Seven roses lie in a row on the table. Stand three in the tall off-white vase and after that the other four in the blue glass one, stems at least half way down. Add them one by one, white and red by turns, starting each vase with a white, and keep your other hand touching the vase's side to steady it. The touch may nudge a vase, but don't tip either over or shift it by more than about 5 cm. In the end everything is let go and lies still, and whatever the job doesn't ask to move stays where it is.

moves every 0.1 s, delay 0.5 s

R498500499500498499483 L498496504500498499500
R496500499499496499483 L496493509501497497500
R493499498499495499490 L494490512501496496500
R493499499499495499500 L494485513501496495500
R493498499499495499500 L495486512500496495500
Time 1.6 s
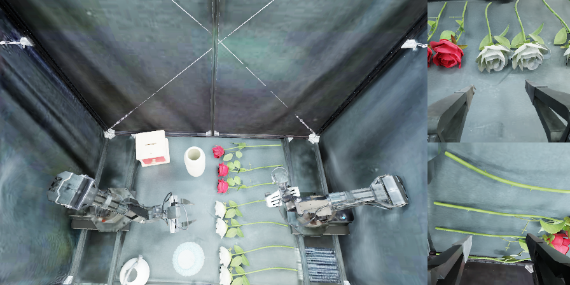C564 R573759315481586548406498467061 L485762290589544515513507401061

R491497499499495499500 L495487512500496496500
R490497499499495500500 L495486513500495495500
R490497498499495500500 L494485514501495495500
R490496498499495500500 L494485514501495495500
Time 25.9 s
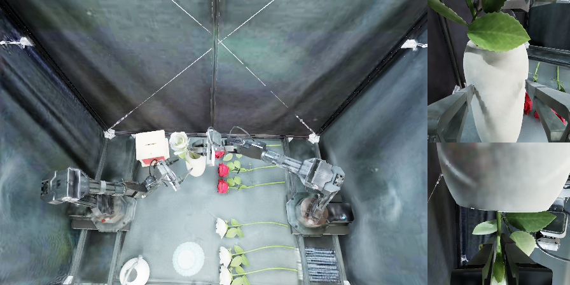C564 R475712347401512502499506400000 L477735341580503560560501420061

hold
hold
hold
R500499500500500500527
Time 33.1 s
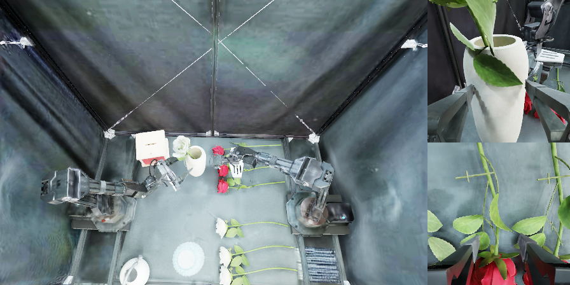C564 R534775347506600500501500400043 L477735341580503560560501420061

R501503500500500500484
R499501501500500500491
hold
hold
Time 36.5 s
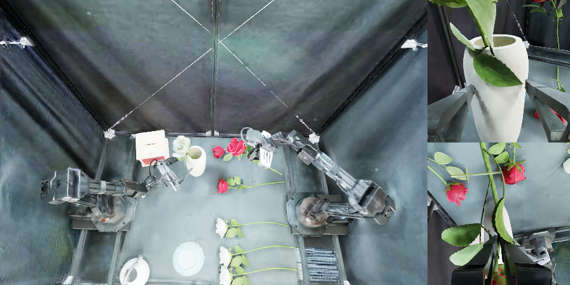C564 R539718340444583501484491402001 L477735341580503560560501420061

hold
hold
hold
hold
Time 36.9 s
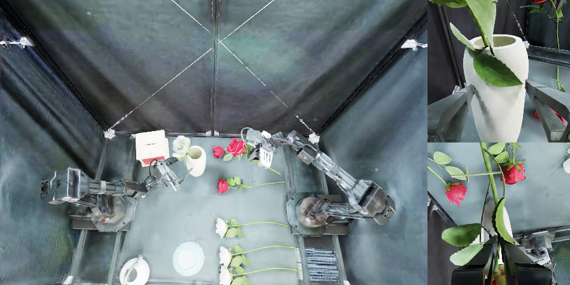C564 R539718341443582501484490402001 L477735341580503560560501420061

R485481502500501505499
R470463503500500510499
R459447505501500515499
R456444504501499516499
R455444504500499516499
R455443504500499517499
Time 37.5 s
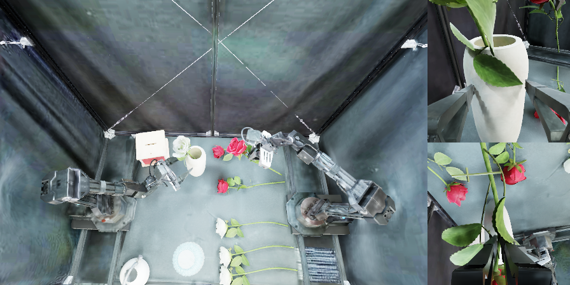C564 R538717341442582501484490402001 L477735341580503560560501420061

R455442504500499517499
R455441503501499517499
R456441502501499517499
R456440502501499517499
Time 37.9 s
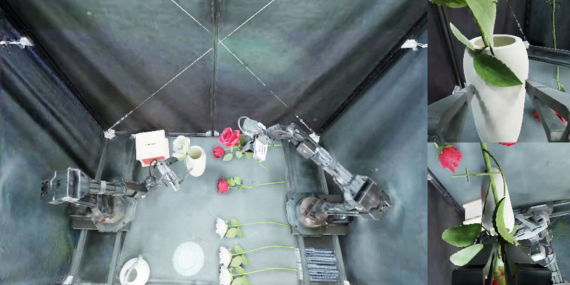C564 R525700344429570502485488402001 L477735341580503560560501420061

R456441501501499517499
R457441502501499517499
R457440500501499517499
R457440500501499517499
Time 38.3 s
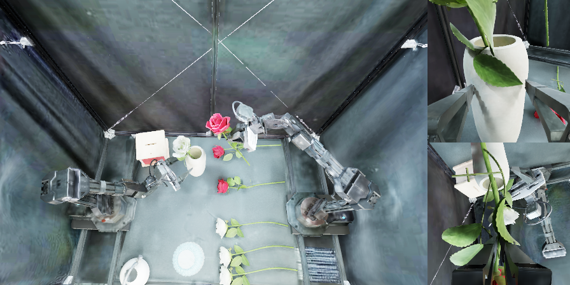C564 R512683346418557502487485402001 L477735341580503560560501420061

R468456501501499515499
R478474499501499512499
R484482499501499511499
R485484500501500511499
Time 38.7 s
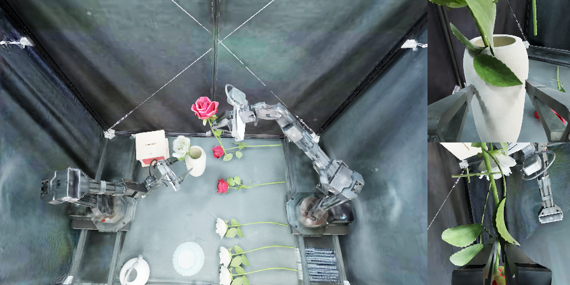C564 R497664349409540502490483402001 L477735341580503560560501420061

R486485498501499511499
R491494496501499507499
R496506496500499503499
R499511496
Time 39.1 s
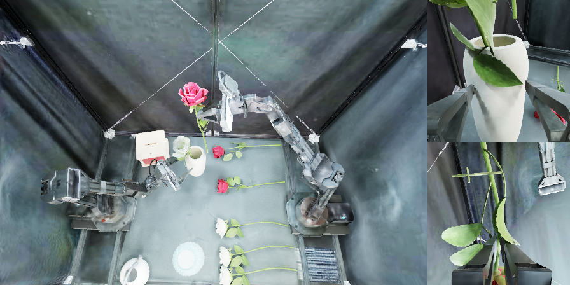C564 R486652351403524502493482402001 L477735341580503560560501420061

R503507494499499502499
R506503493499499503499
R506504495500500503499
R507502495500500503499
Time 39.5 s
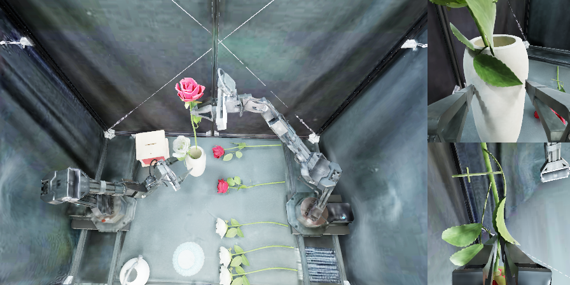C564 R482653353401517503494481402001 L477735341580503560560501420061

R506500496
R506500496
R506501496500500503499
R507504497
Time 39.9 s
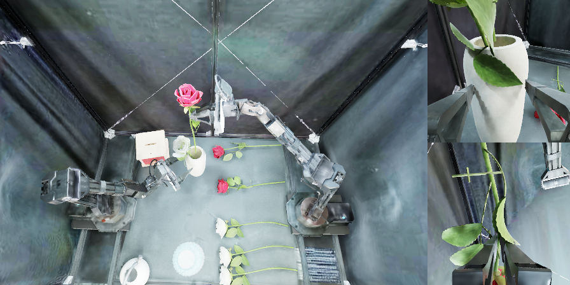C564 R481659353401517501495480402001 L477735341580503560560501420061

R506504497
R506504497500500503499
R505504496
R506504497
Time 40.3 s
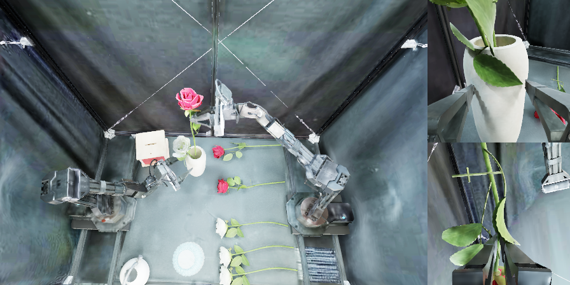C564 R481664353401516501496479402001 L477735341580503560560501420061

R505501496500500502499
R505502497
R505502497500501502499
R505504496
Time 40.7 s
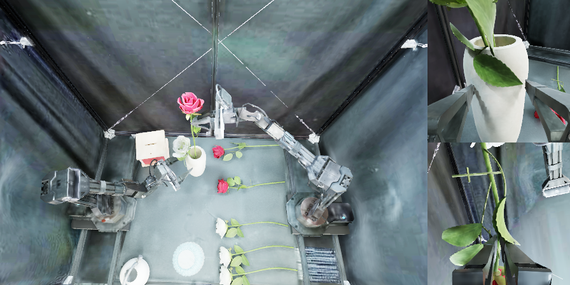C564 R482670354401515501496478403001 L477735341580503560560501420061

R505504496500500503499
R505504496
R504505496
R504504496499500502499
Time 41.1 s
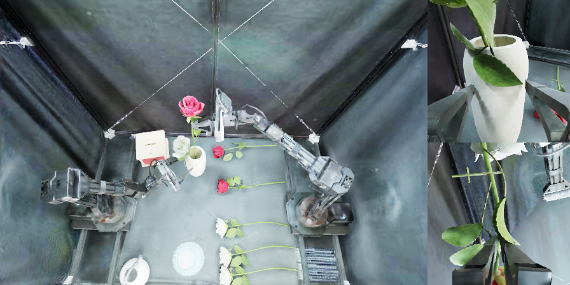C564 R482675354401515501496476403001 L477735341580503560560501420061

R505500496
R504501496
R504503496
R503505495
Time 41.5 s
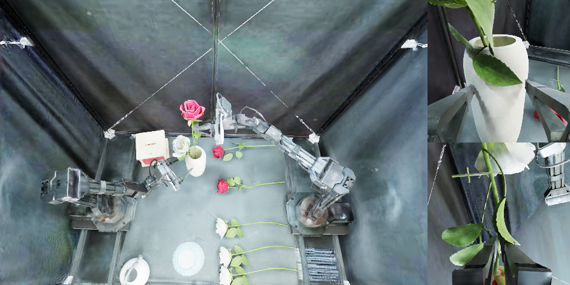C564 R482681354401514501496476403001 L477735341580503560560501420061

R504505497
R503505496
R502506495
R502506495
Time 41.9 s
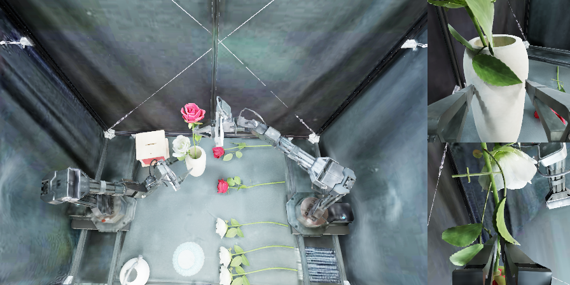C564 R482686354401514501496474403001 L477735341580503560560501420061

R502505496
R501506495
R501507494
R501509494
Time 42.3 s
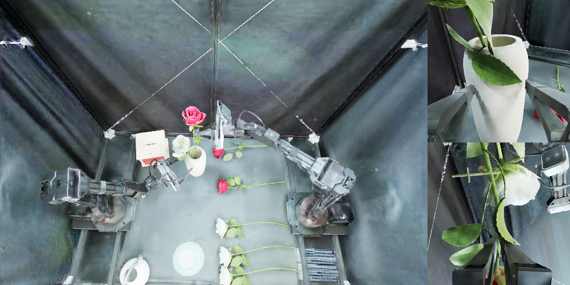C564 R483691354401513501495475403001 L477735341580503560560501420061

R500511493
R499512493
R498514493
R498514493501499500499
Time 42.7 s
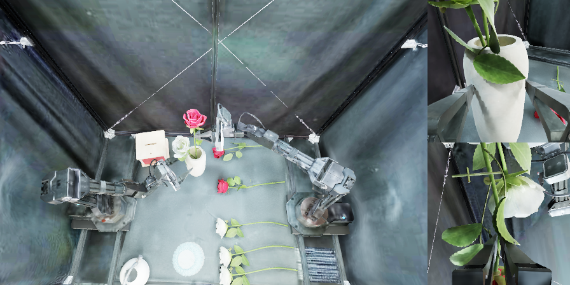C564 R483695354401513502495475403001 L477735341580503560560501420061

R497511492
R497509492
R497509491
R498508492
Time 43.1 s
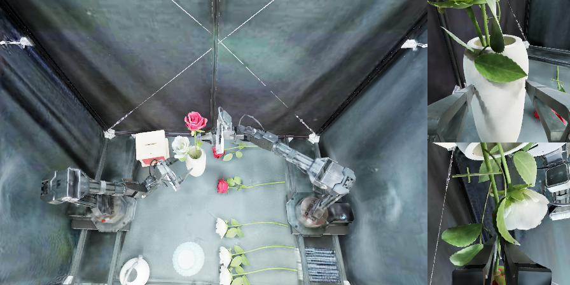C564 R484700354401512502495475403001 L477735341580503560560501420061

R497507491
R497506491
R497505491
R497505491
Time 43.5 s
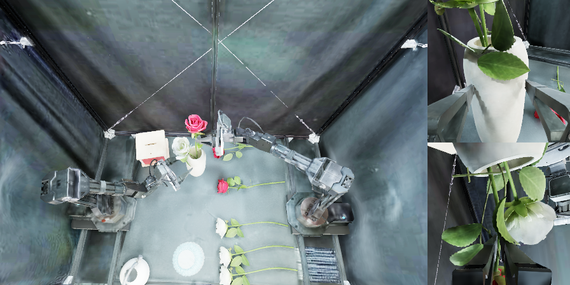C564 R484705355401513503494476403001 L477735341580503560560501420061

R497505490
R497503491
R497503491
R498502491
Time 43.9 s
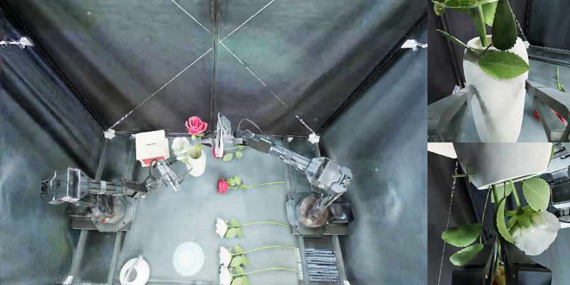C564 R484709355401513504493476403001 L477735341580503560560501420061

R497502491501497501499
R497503491501497501499
R497503491
R497503491
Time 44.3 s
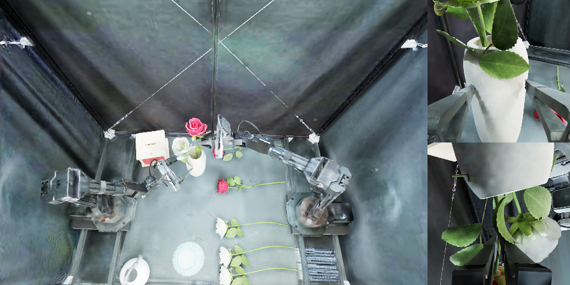C564 R483711355401513504493476403001 L477735341580503560560501420061

R497502490
R498502491
R497502490
R497502491
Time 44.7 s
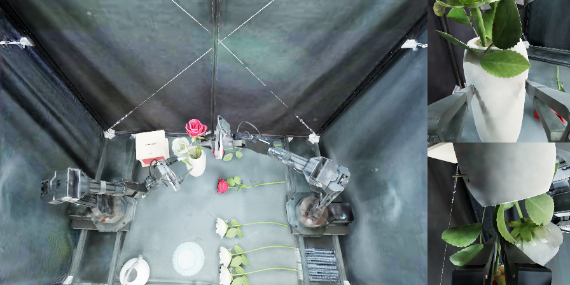C564 R483713355401513504493477403001 L477735341580503560560501420061

R497499491
R497497491
R498497491
R498496490
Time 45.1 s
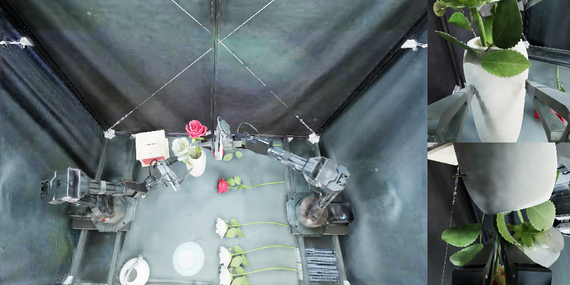C564 R483715354401513504493477403001 L477735341580503560560501420061

R498497493
R499497496
R500497499
R500497499
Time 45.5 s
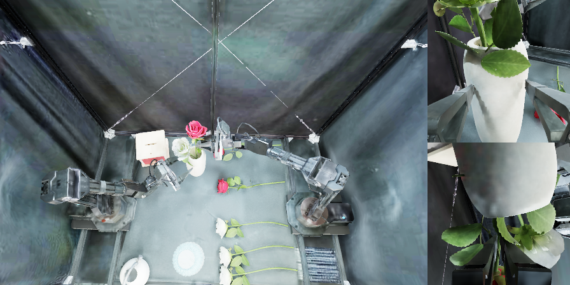C564 R483716354401513504494477403001 L477735341580503560560501420061

R500498500
R500497499
R501498500
R500498500
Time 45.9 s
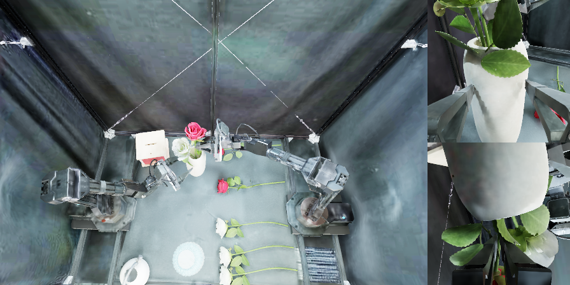C564 R483716352401512502495477403001 L477735341580503560560501420061

hold
R500497500
hold
R500498500
R500497500
hold
hold
hold
R500499500500500500527
R500499501500500500527
R500499500500500500518
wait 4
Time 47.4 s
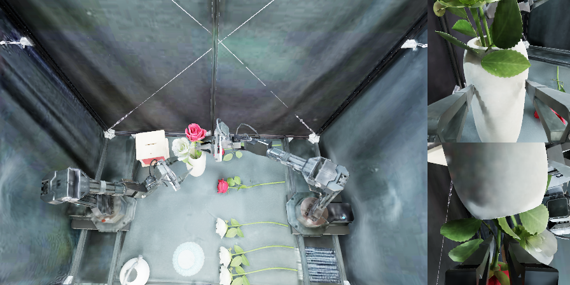C564 R483715352401512502496477403017 L477735341580503560560501420061

R506499501
R512498501
R517500502
R519504503
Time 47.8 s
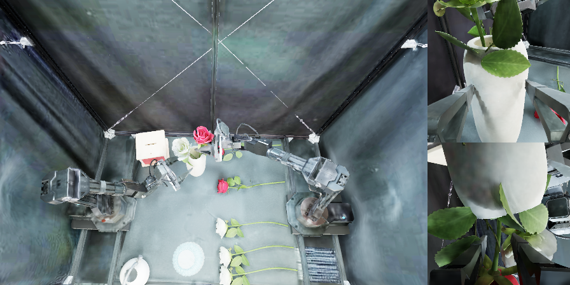C564 R483715352401512502496477403027 L477735341580503560560501420061

R521504505
R520505503
R517505503
R524494501504499493500
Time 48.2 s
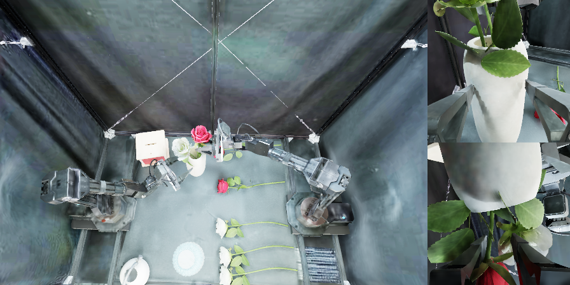C564 R484713351401511501497477403027 L477735341580503560560501420061

R531483499508498487500
R534475494511498484517
R531474490514498483517
R527475484515497483510
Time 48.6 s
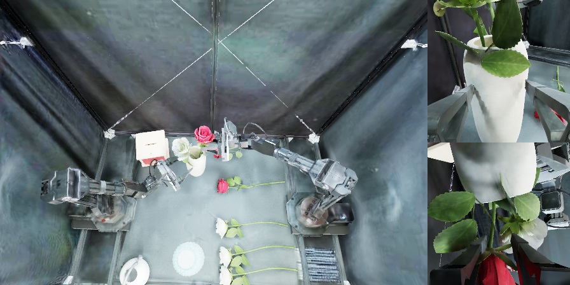C564 R490712352401511501497478403027 L477735341580503560560501420061

R525476481514496483500
R514487487510497489500
R505497495505499495500
R500505501
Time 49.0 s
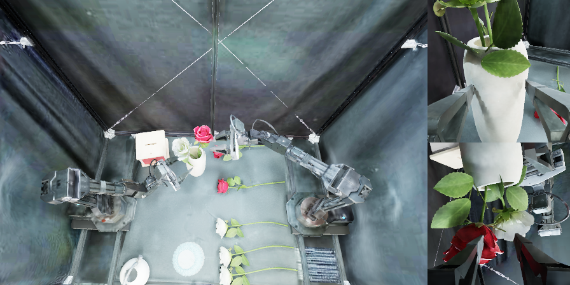C564 R500705349403525499497485401038 L477735341580503560560501420061

R498506502
R498506502
R497506502
R498506501
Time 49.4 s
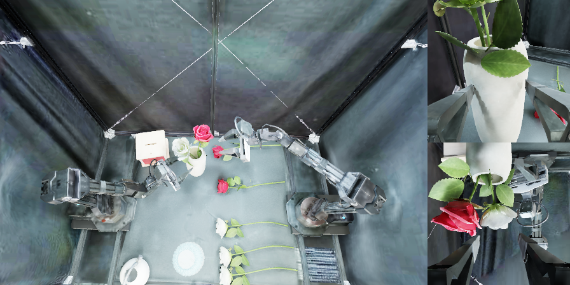C564 R508696343408539500500500400043 L477735341580503560560501420061

R498506501
R499506502
R499504501
R499503500
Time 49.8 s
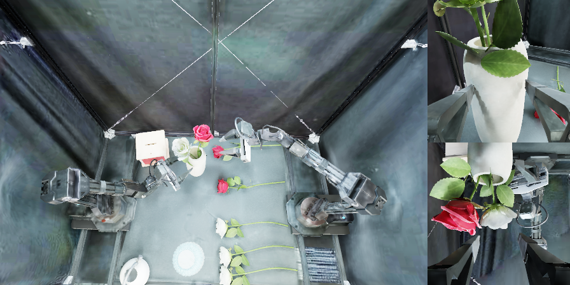C564 R508696343408540501499501400043 L477735341580503560560501420061

R500502500
hold
hold
hold
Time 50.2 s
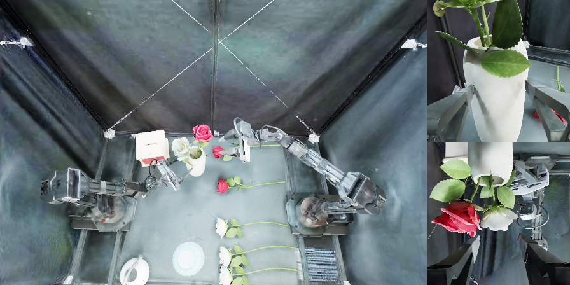C564 R507697343408540501499501400043 L477735341580503560560501420061

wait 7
R498504497499499498500
R495515489497497495500
R491528475494495490500
R489542461492492485500
R489555449491490480500
R493566440491490475500
R500574433492490471500
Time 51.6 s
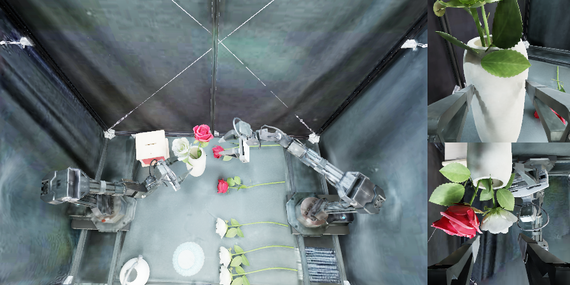C564 R507699342410543499500498400043 L477735341580503560560501420061

R508577430494489468500
R517577431498490466500
R527575435502491466500
R533569441507492467500
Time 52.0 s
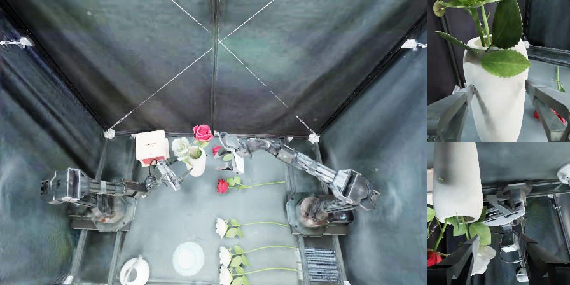C564 R503717326422561485507484402043 L477735341580503560560501420061

R537561450511493469500
R538554459514493473500
R537546468515494477500
R533536477516494481500
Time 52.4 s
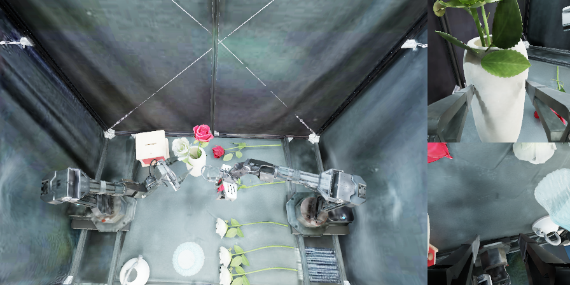C564 R506742304451583473508474404043 L477735341580503560560501420061

R528528485515495486500
R522520491513496490500
R514511497509497494500
R506503501505498498500
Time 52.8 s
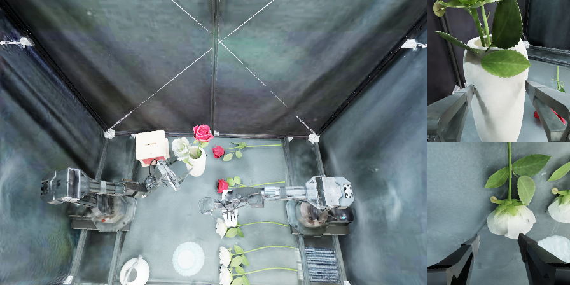C564 R518764285487598482506482402043 L477735341580503560560501420061

R501500504
R501500503
R501499503
R500499503
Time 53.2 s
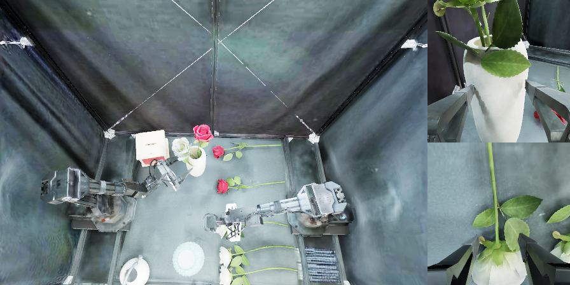C564 R528774278505600497508497400043 L477735341580503560560501420061

R500498502
R499498501
R499498501
hold
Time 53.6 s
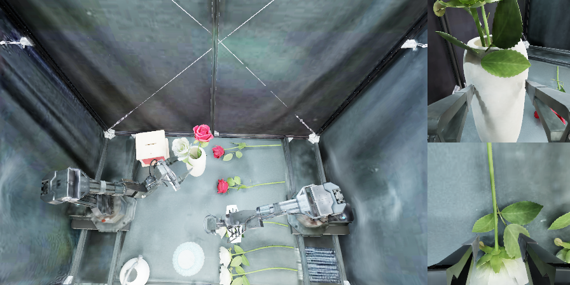C564 R529775278507600500509499400043 L477735341580503560560501420061

hold
hold
hold
hold
